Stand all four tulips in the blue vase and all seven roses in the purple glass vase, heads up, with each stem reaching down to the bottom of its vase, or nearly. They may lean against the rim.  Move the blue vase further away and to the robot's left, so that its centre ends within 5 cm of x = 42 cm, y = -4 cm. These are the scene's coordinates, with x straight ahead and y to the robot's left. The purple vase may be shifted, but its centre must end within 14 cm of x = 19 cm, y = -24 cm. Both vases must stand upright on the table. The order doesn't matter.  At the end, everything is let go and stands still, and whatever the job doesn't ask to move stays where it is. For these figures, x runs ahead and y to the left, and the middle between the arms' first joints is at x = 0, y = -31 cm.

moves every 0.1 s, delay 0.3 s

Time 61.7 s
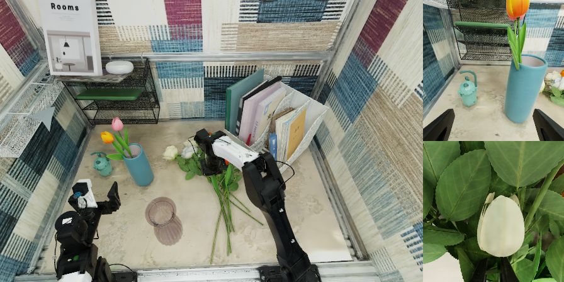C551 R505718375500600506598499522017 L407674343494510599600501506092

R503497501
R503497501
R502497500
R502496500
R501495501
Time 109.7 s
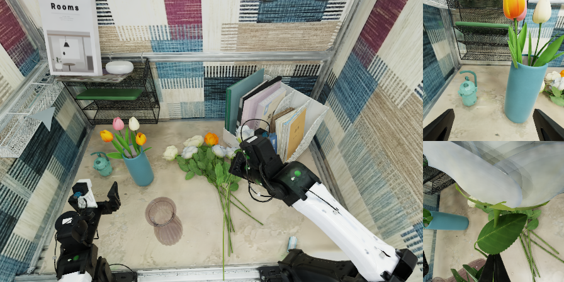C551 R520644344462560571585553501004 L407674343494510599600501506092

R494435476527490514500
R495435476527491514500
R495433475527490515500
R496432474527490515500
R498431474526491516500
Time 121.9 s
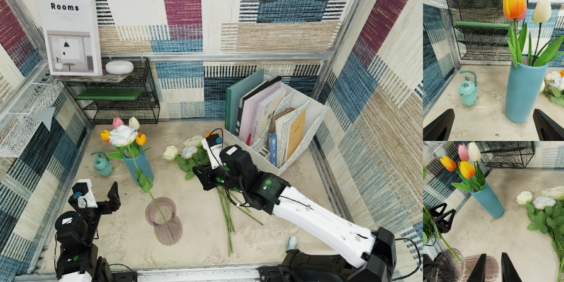C551 R491653345432550554573541555020 L407674343494510599600501506092

R518525520487511489500
R520527520486511489500
R518522519488510490500
R520525519487511489500
R521527519486511488500
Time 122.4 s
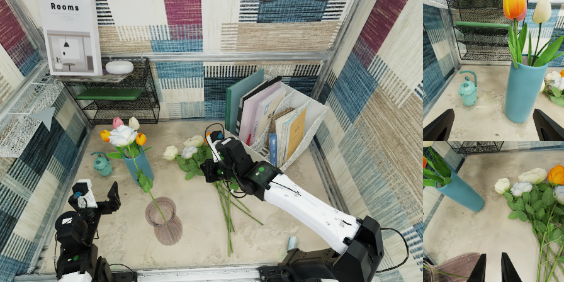C551 R497663353447565554584537539020 L407674343494510599600501506092

R520523518488510490500
R522526519487511489500
R524529518486512488500
R521524517488511489500
R523528518487511489500
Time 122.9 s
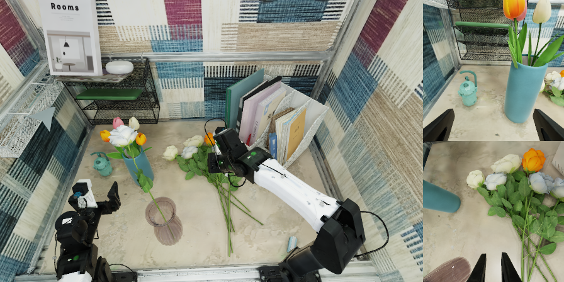C551 R504673362462578550593530523020 L407674343494510599600501506092

R525529517486512488500
R523526517487511489500
R525529516487512488500
R526529514487511488500
R525527514487511489500
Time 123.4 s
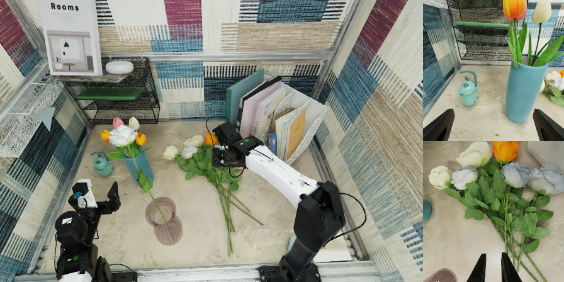C551 R511682372479588543598519507020 L407674343494510599600501506092

R520520508490509492500
R518517504490508492500
R516515502491507493500
R515514505492506493500
R516516503492506493500
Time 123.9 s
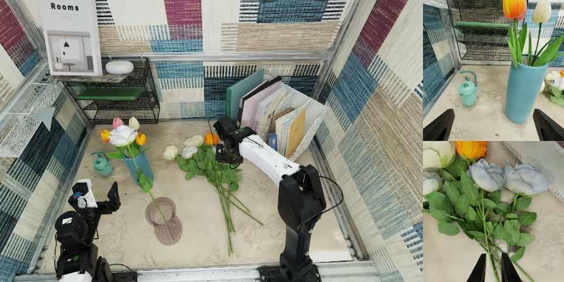C551 R518691378493594534599510495020 L407674343494510599600501506092

R514514501492506494500
R512512500493505494500
R511510500493505495500
R512510500493505495500
R512510500493505495500
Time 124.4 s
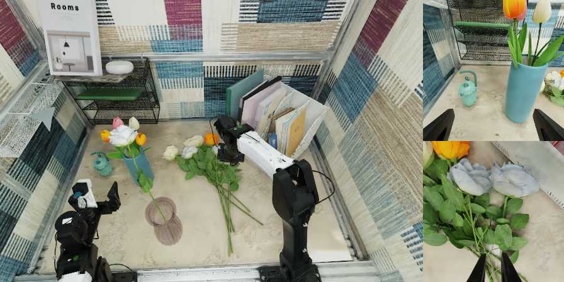C551 R521695381499595530599505490020 L407674343494510599600501506092

R511510499494504495500
R509508497494503496500
R507506495495502496500
R507505495495502497500
R507505496495502497500
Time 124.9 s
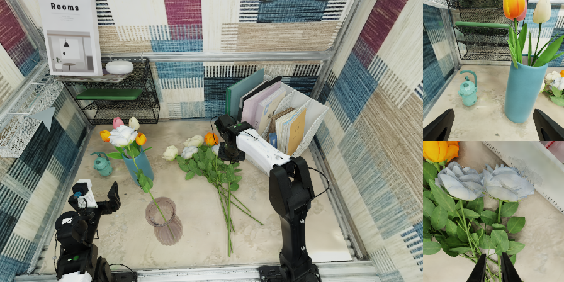C551 R522697383502596528599502487020 L407674343494510599600501506092

R506505496495502497500
R505504496496502497500
R504503496497502498500
R503501497
R501500499
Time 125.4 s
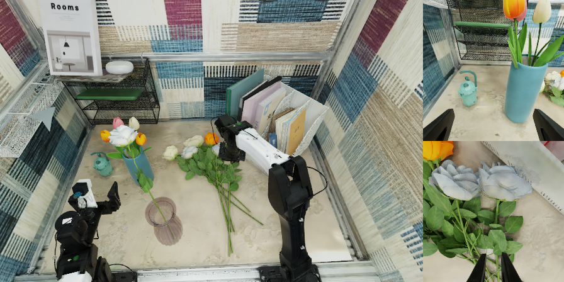C551 R524698383504597525599500485020 L407674343494510599600501506092

hold
hold
hold
R499515501501498500500
R498529501
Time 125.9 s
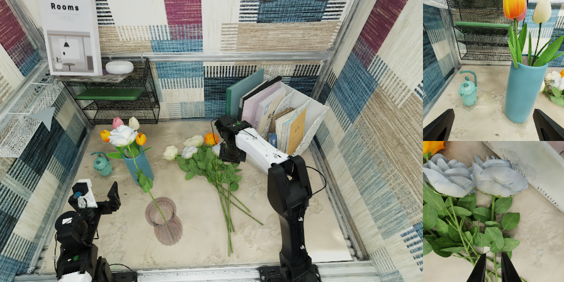C551 R524698382506597523599498484020 L407674343494510599600501506092

R498540501500497500500
R498533501500497500500
R496527503501497501500
R496522503502497501500
R497522502502497501500
R498522501501497501500
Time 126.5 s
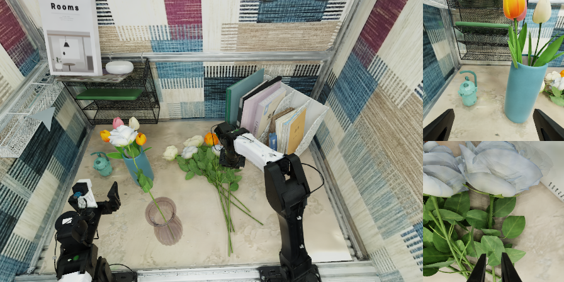C551 R525709381506597522599497484020 L407674343494510599600501506092

R498520500501497500500
R498517500501497500500
R498515500501497501500
R499515499500497500500
R499515498
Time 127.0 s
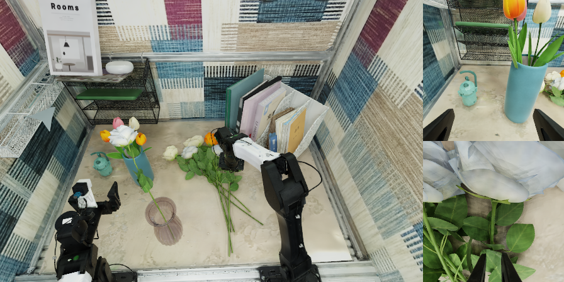C551 R524715382506597524599498485020 L407674343494510599600501506092

R499515498
R500512497
R500509497
R500507496
R500507496
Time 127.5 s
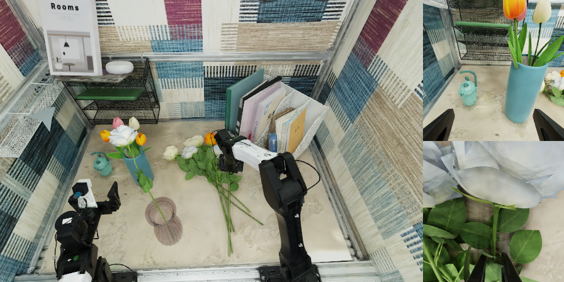C551 R524718382505597524599498485020 L407674343494510599600501506092

R500507496
R500505497
R499502499
hold
hold
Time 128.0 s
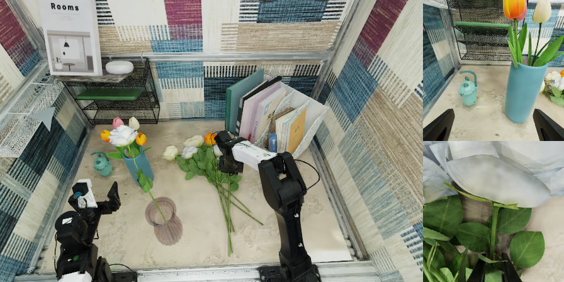C551 R524719382505597524599498486020 L407674343494510599600501506092

hold
hold
R499500499500500501495
R499500499500500501495
R499499499500500501494
R499498500500500501494
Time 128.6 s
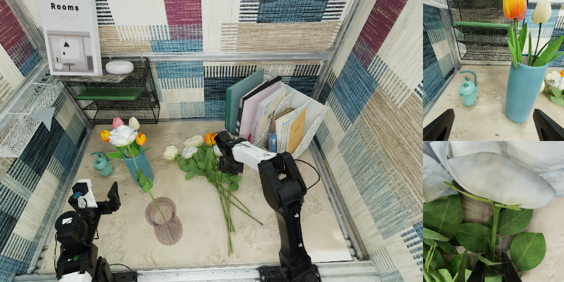C551 R524720382505597524599498487019 L407674343494510599600501506092

R499498501500500500495
R499498501500500500495
R499498501500500500495
R500498501500500500495
R500498501
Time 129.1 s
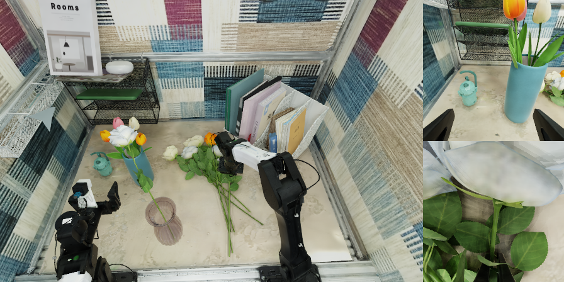C551 R524720381505597523599498487008 L407674343494510599600501506092

R500498501
R500498501
R500498501501500500507
R500498501
hold
hold
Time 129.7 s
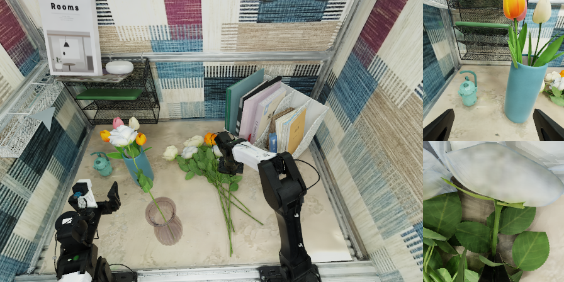C551 R524720381505597523599498487005 L407674343494510599600501506092

R500475501
R500452501
R499432501504498502500
R499421498508497504500
R499417491514494507500
R497420485517492510500
R495428476519490512500
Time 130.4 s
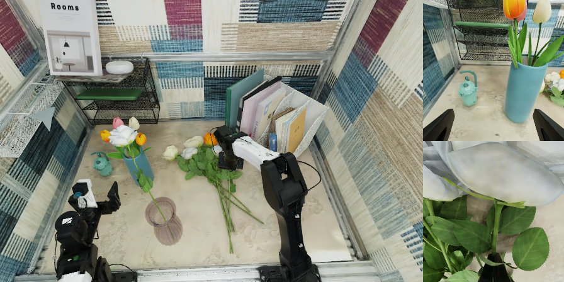C551 R523704382502596527599501489005 L407674343494510599600501506092

R492436471519489513500
R487439469520489514500
R484437470521489516500
R484435469522490517500
R485435468522490518500
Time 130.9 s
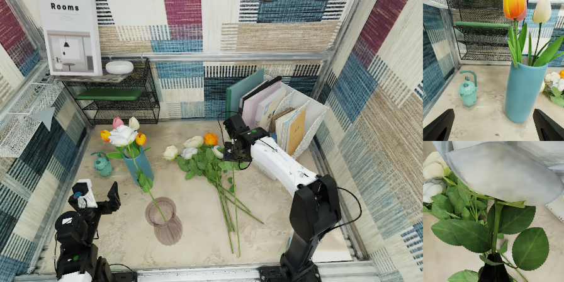C551 R523678373487588546599515500005 L407674343494510599600501506092

R485436467522490518500
R486438467522490518500
R487439467522490517500
R488440467522490517500
R488440467523490517500
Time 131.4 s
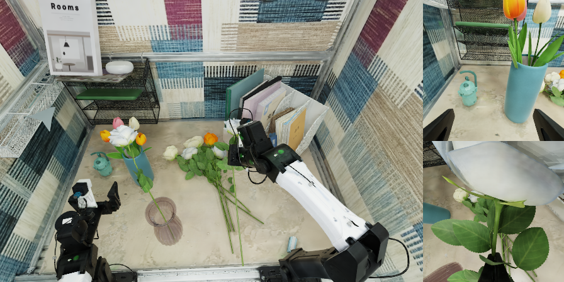C551 R520654359465569564593532517005 L407674343494510599600501506092

R489442468523490517500
R490442468523490517500
R491441469523490517500
R491441469524490517500
R492441469524490517500
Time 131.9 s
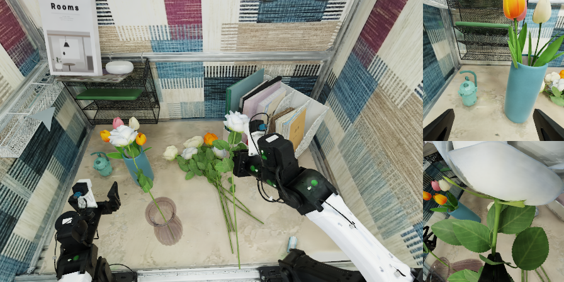C551 R517633344445542572583542538005 L407674343494510599600501506092

R494442470524490517500
R495441471524491517500
R496440470524491518500
R496439468524491518500
R497438468524491518500
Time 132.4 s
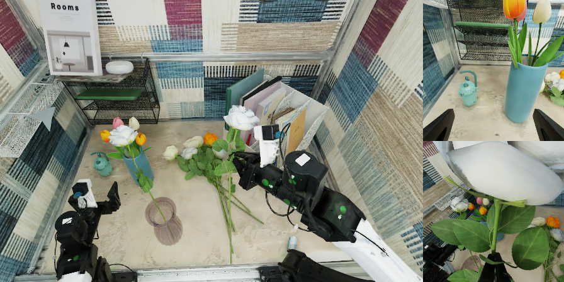C551 R514614330429512569567543561005 L407674343494510599600501506092

R498437467524491519500
R498437468524491519500
R500435466524491520500
R499432464525492520500
R497430463525492519500
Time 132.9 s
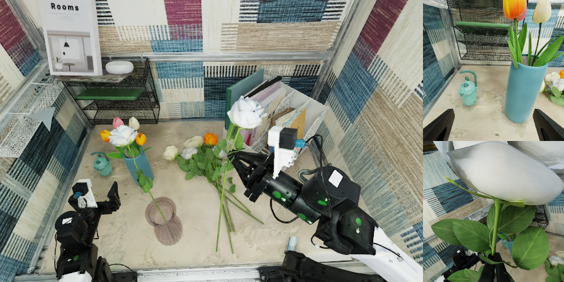C551 R511595317419482556547536580005 L407674343494510599600501506092

R493432466526494517500
R491437470527497516500
R486461483524501512500
R483481494520504509500
R491491499514504507500
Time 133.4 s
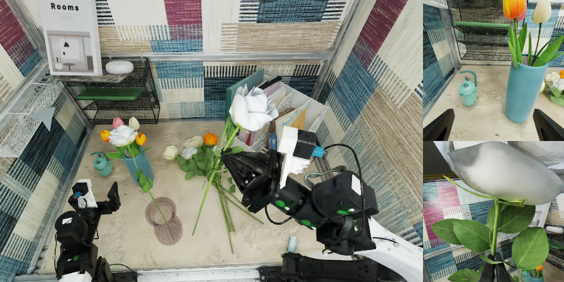C551 R504575303417456535530518594005 L407674343494510599600501506092

R491499501510502506500
R492501501507500506500
R489504502505499505500
R491503501504499505500
R493502500503499505500
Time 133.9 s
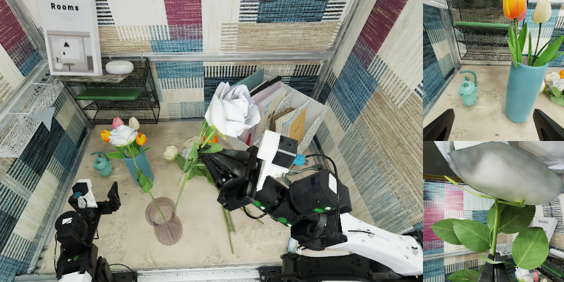C551 R496574304420449531533505594005 L407674343494510599600501506092

R496501499503499505500
R497500499502499504500
R497501499502499504500
R497501500502499503500
R495503500502499503500
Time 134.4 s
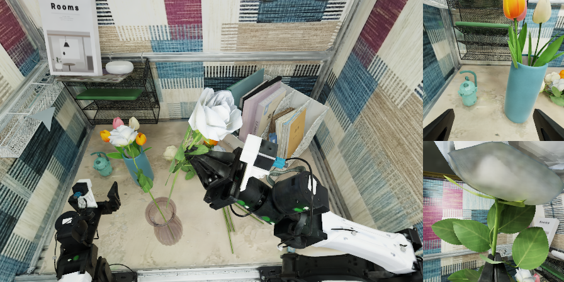C551 R491577305420448530533504594005 L407674343494510599600501506092

R497502500502499503500
R499501499502499503500
R502500498502499503500
R503499498502499503500
R502499498502499502500
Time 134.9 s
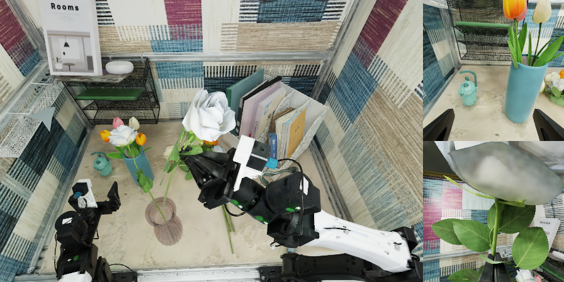C551 R489578306421447530533504594005 L407674343494510599600501506092

R502499498502499502500
R502499498
R502499498
R502499499
R503498499
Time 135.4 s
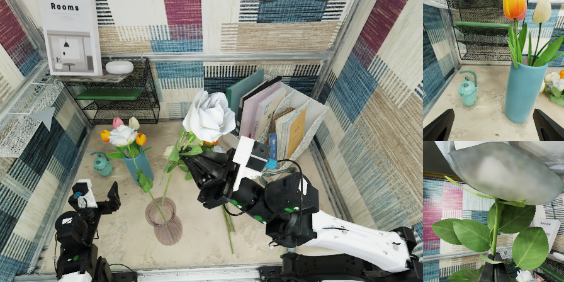C551 R489578305421445529533503594005 L407674343494510599600501506092

R502499500
hold
hold
hold
hold
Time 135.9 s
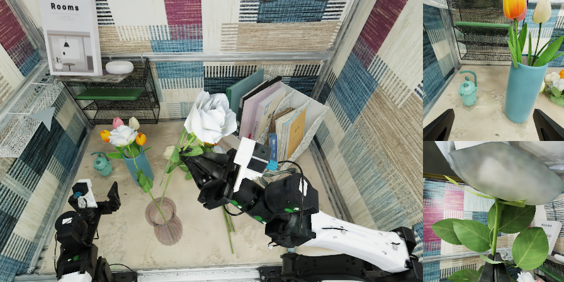C551 R489578305422445528532503595005 L407674343494510599600501506092

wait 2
R487508504498499496500
R474516508496499493500
R466521510495498491500
R460524511495498489500
R460524512494498489500
R469514509495498493500
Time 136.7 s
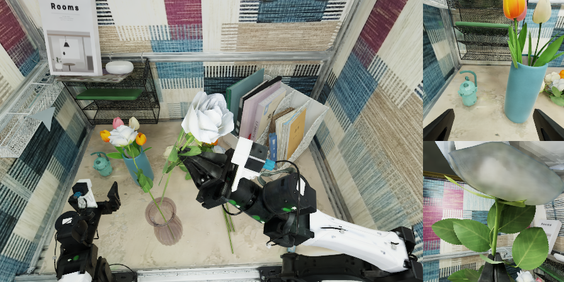C551 R485581307420448529533503595005 L407674343494510599600501506092

R471513509495498493500
R470516510495498493500
R473514509495498494500
R472519511494498492500
R472522512494499492500
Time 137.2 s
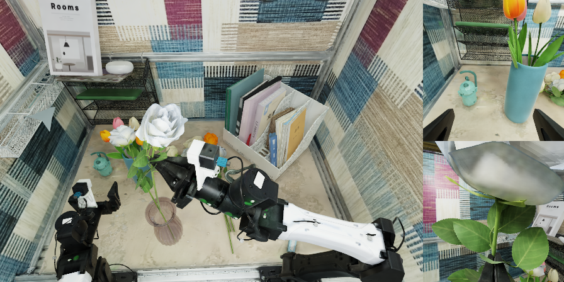C551 R471591311413462531532503595005 L407674343494510599600501506092

R479515509495499494500
R477519509494499493500
R475521510494499493500
R479515509495499495500
R479523509495499494500
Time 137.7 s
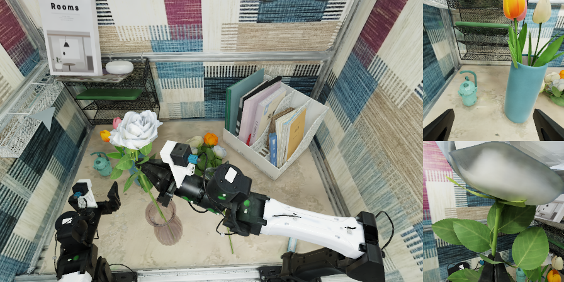C551 R462602315409474532532504595005 L407674343494510599600501506092

R480527509494499494500
R483524508495500495500
R482532508494500493500
R483536508494500493500
R483540509494500492500
